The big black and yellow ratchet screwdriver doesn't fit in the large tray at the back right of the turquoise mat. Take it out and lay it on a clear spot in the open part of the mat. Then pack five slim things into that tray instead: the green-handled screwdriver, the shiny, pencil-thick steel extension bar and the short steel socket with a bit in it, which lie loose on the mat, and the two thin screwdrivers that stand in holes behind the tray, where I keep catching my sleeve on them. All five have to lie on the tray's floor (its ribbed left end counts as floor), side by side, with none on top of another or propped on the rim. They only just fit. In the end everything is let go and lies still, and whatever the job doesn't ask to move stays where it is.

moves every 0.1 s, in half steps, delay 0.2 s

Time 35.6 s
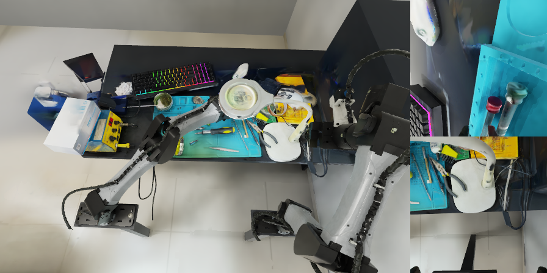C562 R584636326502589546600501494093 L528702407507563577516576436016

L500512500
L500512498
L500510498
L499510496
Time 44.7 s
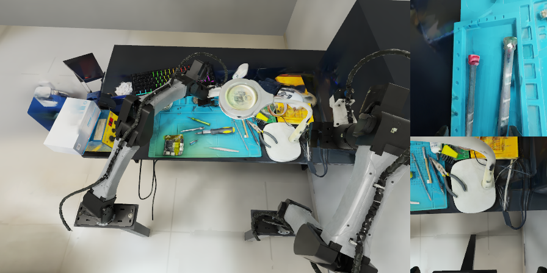C562 R584636326502589546600501494093 L516702405561576523500529404049

L516508501502500502500
L529502503506500501500
L539500501506500501500
L541496502509498502500
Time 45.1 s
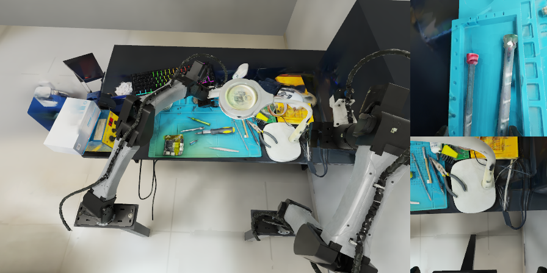C562 R584636326502589546600501494093 L516703405561576523500529404049

L547494501509498502500
L545494502513498502500
L542494504515496503500
L534492508517494503500
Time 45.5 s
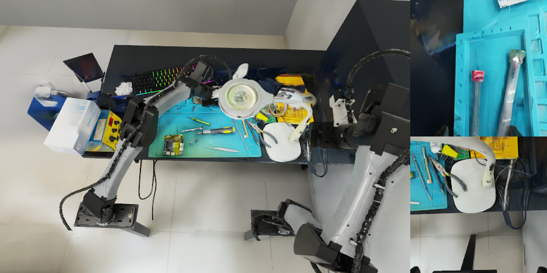C562 R584636326502589546600501494093 L521703407562574526500533406049

L531492514519494503500
L526490517521496502500
L522490518520496500500
L518492519521496502500
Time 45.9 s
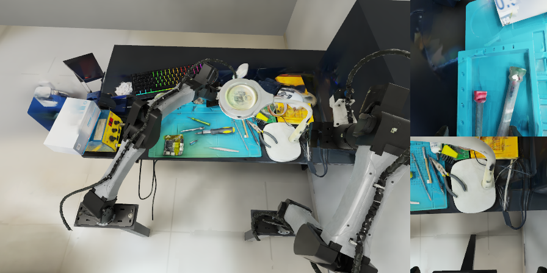C562 R584636326502589546600501494093 L525703407561573531500539408049

L516492519521496502500
L515494515517498503500
L514498512515498501500
L514498508511498502500
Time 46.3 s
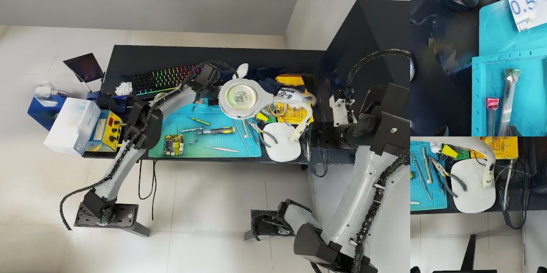C562 R584636326502589546600501494093 L527702410561570537501546411049

L513494504511498502500
L513496502508500500500
L512496500506500501500
L509492496506500501500
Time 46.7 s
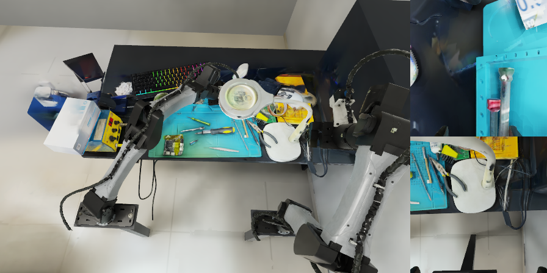C562 R584636326502589546600501494093 L527702411560569539501548412049

L509486492
L507488493
L501488494
L497488494
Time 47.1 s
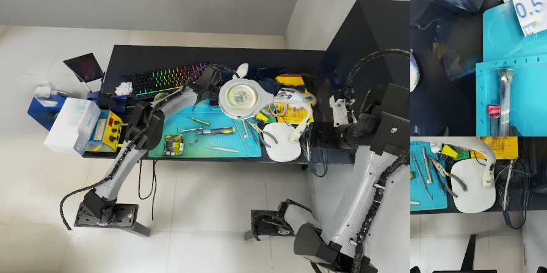C562 R584636326502589546600501494093 L529702411561568540501550414050

L497488494
L497490494
L497490494
L497490494
L497490494
L497490494
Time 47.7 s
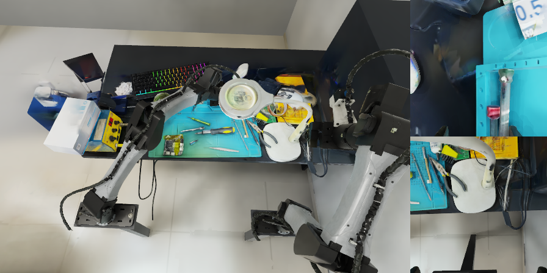C562 R584636326502589546600501494093 L529702411561568541501551414050

L497490494
L497490496
L499490496
L500490500
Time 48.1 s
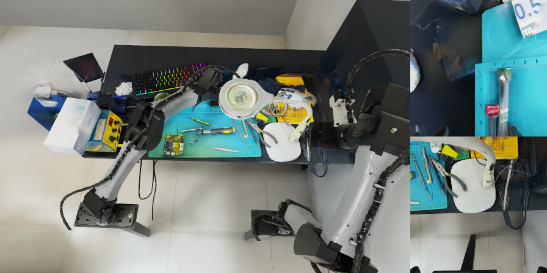C562 R584636326502589546600501494093 L529702411560569541501551414050

L502490502
L502490502
L502490502
L503490504
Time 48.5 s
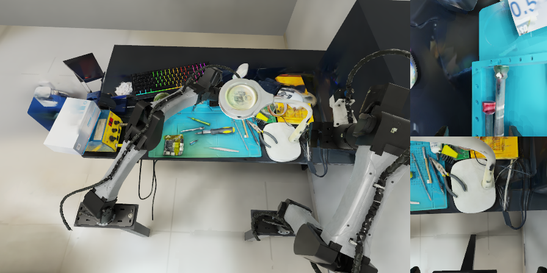C562 R584636326502589546600501494093 L528702410559570541500550413050

L505474503503500495500
L505458505507500495500
L505438507509500492500
L508426509510500490500
L507432507510500490500
L505444507509500492500
L503448506509500492500
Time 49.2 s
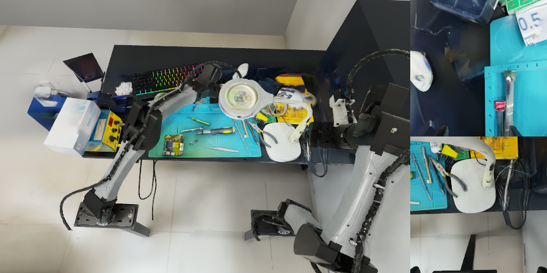C562 R584636326502589546600501494093 L528695410561567543502553415050

L503450504507500493500
L484466489497506494495
L467482476489512498495
L437514449472524503494
